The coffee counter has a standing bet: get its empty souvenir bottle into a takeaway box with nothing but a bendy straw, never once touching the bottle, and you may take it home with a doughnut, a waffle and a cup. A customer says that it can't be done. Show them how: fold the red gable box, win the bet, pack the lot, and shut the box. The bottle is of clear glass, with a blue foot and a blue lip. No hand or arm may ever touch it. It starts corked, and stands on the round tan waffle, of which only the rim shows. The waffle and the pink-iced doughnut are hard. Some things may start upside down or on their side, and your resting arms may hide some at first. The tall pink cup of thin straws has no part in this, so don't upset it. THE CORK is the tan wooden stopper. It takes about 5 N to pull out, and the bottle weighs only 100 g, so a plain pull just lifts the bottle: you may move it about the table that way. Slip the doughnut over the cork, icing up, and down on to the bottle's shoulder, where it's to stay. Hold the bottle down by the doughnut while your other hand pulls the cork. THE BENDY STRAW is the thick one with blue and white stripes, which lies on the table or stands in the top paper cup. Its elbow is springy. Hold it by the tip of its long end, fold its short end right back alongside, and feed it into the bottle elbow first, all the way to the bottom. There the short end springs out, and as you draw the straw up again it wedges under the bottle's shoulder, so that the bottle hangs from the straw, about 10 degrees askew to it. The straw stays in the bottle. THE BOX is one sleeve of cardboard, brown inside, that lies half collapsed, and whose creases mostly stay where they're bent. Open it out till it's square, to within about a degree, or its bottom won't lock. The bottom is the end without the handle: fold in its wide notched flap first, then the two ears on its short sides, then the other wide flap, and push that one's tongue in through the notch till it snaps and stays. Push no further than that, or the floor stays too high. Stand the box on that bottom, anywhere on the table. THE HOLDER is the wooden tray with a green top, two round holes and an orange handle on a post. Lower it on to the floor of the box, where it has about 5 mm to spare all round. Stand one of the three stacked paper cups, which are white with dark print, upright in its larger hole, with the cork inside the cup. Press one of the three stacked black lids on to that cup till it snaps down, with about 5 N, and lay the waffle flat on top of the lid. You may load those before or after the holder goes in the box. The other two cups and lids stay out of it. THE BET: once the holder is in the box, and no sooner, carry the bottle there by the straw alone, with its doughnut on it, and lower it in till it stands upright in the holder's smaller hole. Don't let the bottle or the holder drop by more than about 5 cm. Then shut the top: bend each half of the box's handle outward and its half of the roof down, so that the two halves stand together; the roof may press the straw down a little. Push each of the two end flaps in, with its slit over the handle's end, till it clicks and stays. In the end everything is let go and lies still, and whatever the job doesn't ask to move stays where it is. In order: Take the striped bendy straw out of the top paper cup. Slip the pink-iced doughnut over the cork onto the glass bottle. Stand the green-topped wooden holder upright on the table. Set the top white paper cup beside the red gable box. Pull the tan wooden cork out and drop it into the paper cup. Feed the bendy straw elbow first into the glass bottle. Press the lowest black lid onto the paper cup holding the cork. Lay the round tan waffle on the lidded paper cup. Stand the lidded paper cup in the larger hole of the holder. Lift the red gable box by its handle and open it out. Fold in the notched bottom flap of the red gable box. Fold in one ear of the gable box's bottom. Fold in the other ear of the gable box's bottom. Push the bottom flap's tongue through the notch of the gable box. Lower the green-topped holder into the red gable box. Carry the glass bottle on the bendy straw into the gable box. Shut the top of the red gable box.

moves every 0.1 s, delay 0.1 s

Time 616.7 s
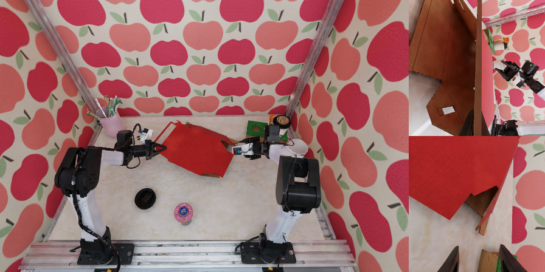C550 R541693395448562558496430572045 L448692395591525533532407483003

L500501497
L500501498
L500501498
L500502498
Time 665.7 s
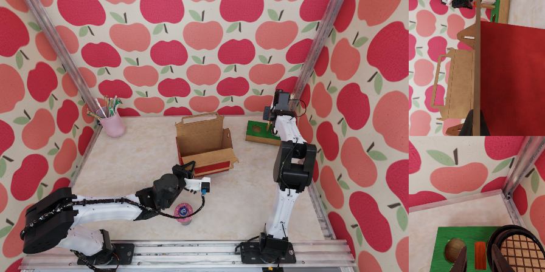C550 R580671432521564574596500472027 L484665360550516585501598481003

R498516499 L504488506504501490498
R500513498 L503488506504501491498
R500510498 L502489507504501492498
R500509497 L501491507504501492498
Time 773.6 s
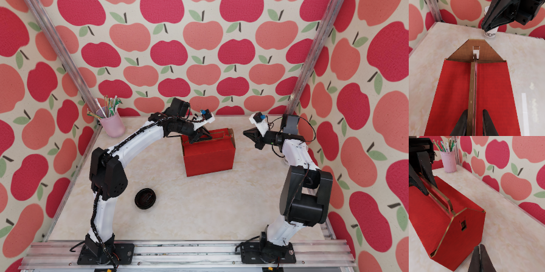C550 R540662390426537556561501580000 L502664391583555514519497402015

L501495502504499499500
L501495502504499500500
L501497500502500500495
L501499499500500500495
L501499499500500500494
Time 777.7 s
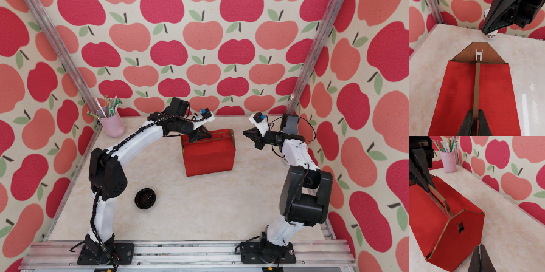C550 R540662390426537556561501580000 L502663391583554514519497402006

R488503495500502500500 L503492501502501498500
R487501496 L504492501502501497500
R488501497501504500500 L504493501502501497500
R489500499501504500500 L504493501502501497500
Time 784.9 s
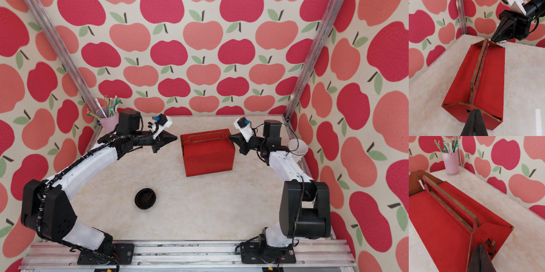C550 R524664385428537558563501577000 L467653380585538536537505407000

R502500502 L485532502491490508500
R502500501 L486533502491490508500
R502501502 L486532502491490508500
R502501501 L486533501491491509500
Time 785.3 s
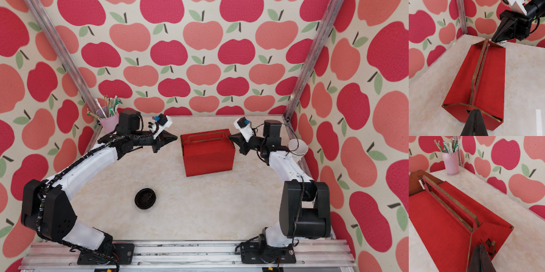C550 R524664385428537558563501577000 L467653381585538536537505407000

R502500501 L485532501491491509500
R502500501 L485532501491491509500
R502501502 L485532501491491509500
R502501502 L485532501491491509500
R502501502 L485533501491491509500
R502500501 L486531501491491508500
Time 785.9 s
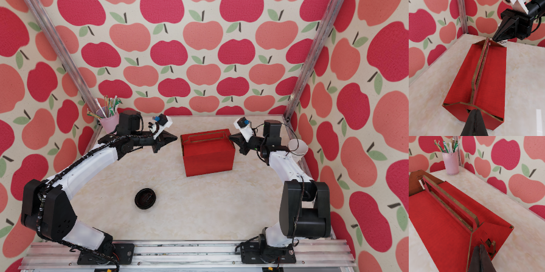C550 R524664385428537558563501577000 L466655381584539537538505408000

R502500502 L489524501493493507500
R502501501 L491517501494494505500
R502501501 L491516501495494505500
R502501501 L491516501495494505500
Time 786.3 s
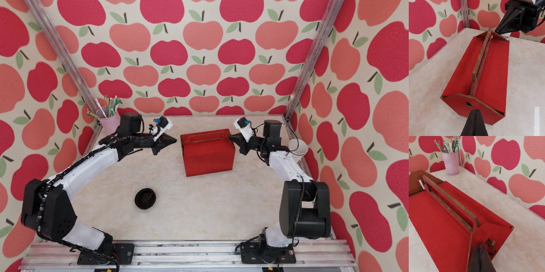C550 R524664385428537558563502577000 L465658381583542537540503408000

R502500502 L491516501495495505500
R502501502 L491515501495495505500
R502500501 L492515501495495505500
R502500501 L492515500495495505500
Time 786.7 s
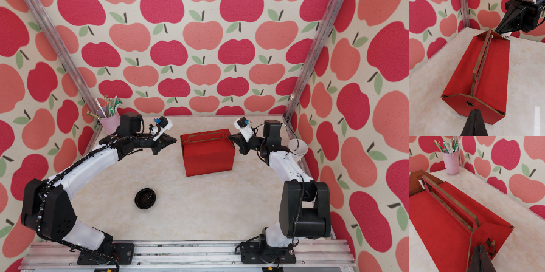C550 R524664385428537558563502577000 L465658381582542538540503408000

R502500502 L492515501495495504500
R502501502 L492514501495495504500
R502501501 L492514501495495504500
R502500501 L492514501495495504500
R502500502 L495516501495495504500
R502500502 L498519502495495504500
R502500501 L501520503496496504500
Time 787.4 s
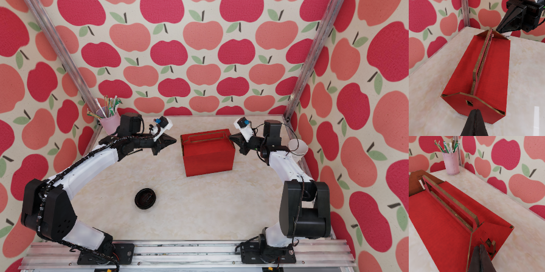C550 R524664385428537558563502578000 L465658381582543538541502409000

R502500501 L503520504497496504500
R502500502 L504517505498497503500
R502500502 L504514505499497502500
R501501501 L505509506499497502500
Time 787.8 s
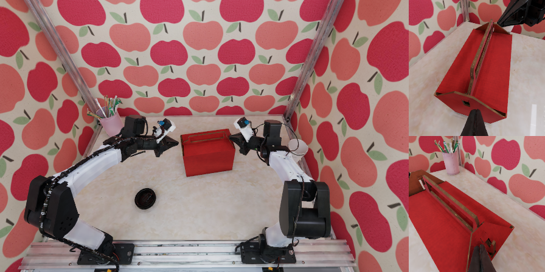C550 R524664385428537558563502578000 L467663381581546537541500409000

R500502501 L506506506500496502500
R500502501 L507503506500496502500
R499503501 L507500507501496502500
R498503501 L507499508501496502500
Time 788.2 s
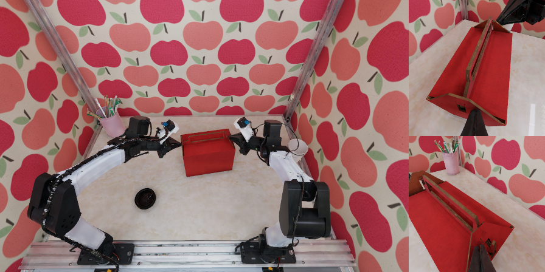C550 R524664385428537558563502578000 L470665381581547536541499409000

R497503501 L507497509502496501500
R497504501 L507496509502496501500
R496504501 L507496509502497501500
R495504500 L507496509502497501500
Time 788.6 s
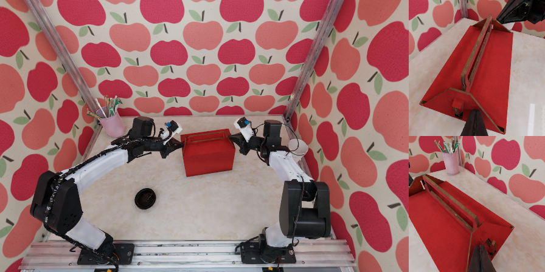C550 R524664385428537558563502578000 L472666381580548536541499409000

R495505500 L506496509503497500500
R495505500 L505496508503497500500
R495505500 L506497508503497500500
R495505500 L506498507503497500500
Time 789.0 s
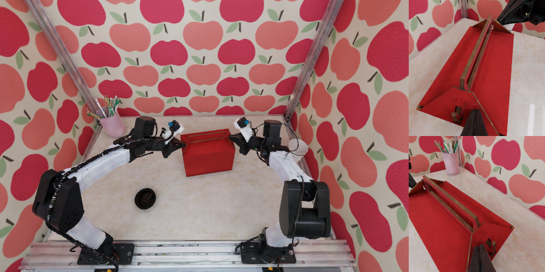C550 R524664385428537558563502578000 L473666381580548536542498409000

R495505500 L506498507503497501500
R505501502 L496494505503498501500
R514496503 L486490503503498501500
R525491505500501500525 L474485501502498501524
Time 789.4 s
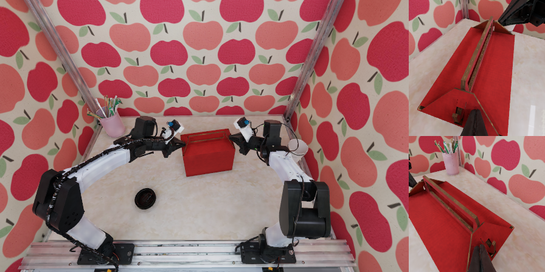C550 R524664385428537558563502578000 L473666382580548537543499410000

R531487506501501499525 L468481497502499501524
R532482507503501499518 L465478495502499501515
R522482505505499498500 L474480492
R518484504505499498525 L480483491502502501527
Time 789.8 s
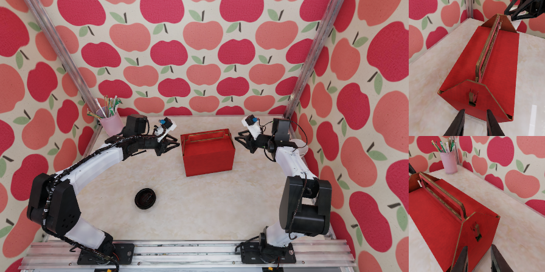C550 R533663387428539557564505577025 L465663383579548539545499411023

R516487504505499498525 L483486492502502501527
R516487505504500498514 L483486493502501501514
R515487505505501498500 L485484494
R513487505505501498500 L487483494
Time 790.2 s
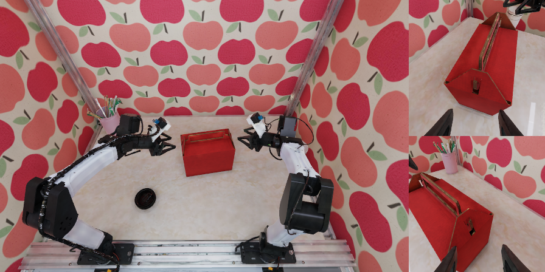C550 R537661387427539556563506578050 L461662381579548538544499410050

R513488505505501498500 L487483494
R513487506505501498500 L487484495
R513487506505501498500 L487483495
R511489506505501498500 L490484496
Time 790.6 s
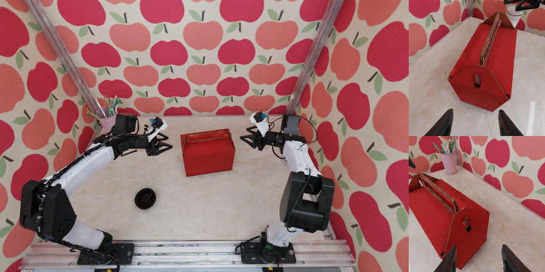C550 R539660387427539556562506578050 L458661381579549538544499410050

R508490505505501498500 L493485496
R507491505505501498500 L495486496
R506491505505501498500 L496487496
R506490505505501498500 L496487497
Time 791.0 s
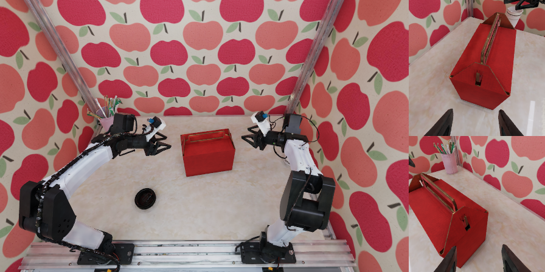C550 R540659387426539556562506578050 L457660380579549538544499410050

R506490506505502498500 L496487497
R506490506505502498500 L496487497
R506490506506502498500 L495486497
R506490506506502498500 L496486497
R506490506506502498500 L496487497
R506490506506502498500 L496487497
R506490506506502498500 L496486497
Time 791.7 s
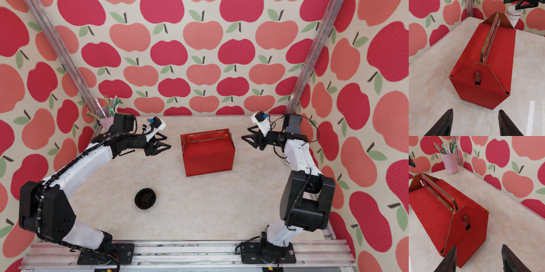C550 R540659387426539555562506578050 L457660380579549537544499410050

R506491506505502498500 L496487497
R504492504504501498500 L495487497
R503493503503501498500 L496486497
R502494502503501499500 L496486497
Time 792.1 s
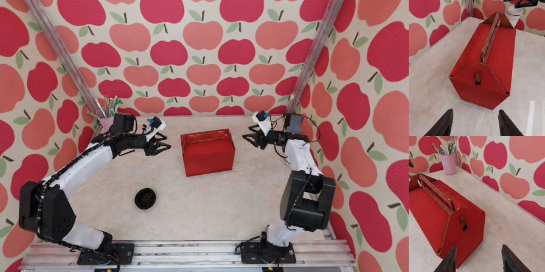C550 R541658388427538557563504578050 L457660380579549538544499410050

R502495502 L495487497
R502495502 L496487497
R502496501 L496487497
R501496501 L496487497
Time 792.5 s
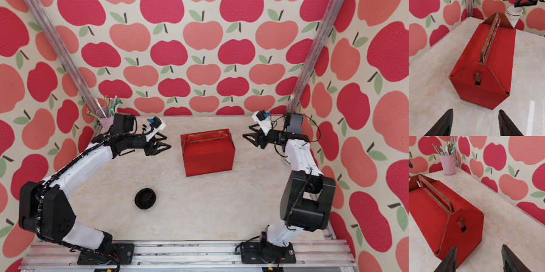C550 R541658388427537557563502578050 L457660380579549538544499410050

R501496501 L496487497
R501497501 L495487497
R501497500 L496488498
R501497500 L497492499
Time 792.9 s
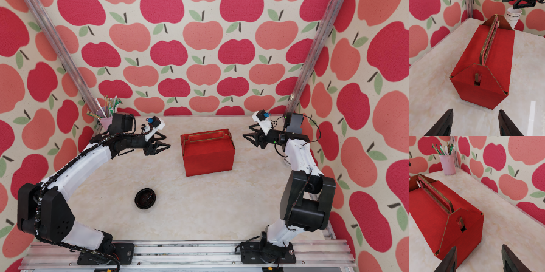C550 R541658388427537558563502578050 L456658380579548538544500410050

R501497500 L498498500
R501497500 L498499500
R501497500
R501497500
R501497500
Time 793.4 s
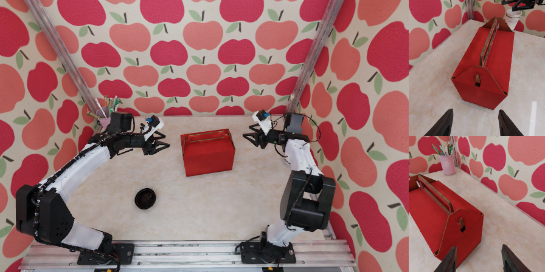C550 R542658388427537558563502578050 L456657380579547539544501410050

R500498500
R500498500
R500498500
R500498499
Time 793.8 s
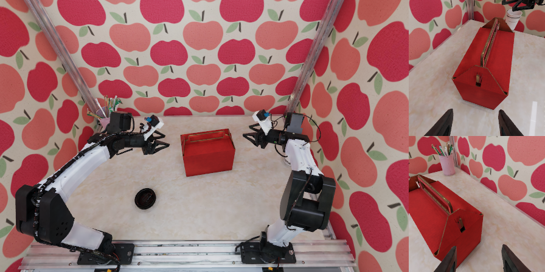C550 R542658389427537558563502578050 L456657380579547539544501410050

R500498499
hold
hold
R500498499
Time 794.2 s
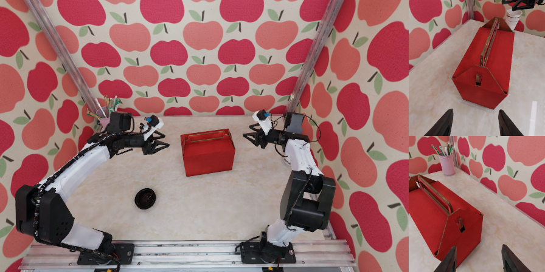C550 R542658389427537558563502578050 L456657380579548539544501410050

done
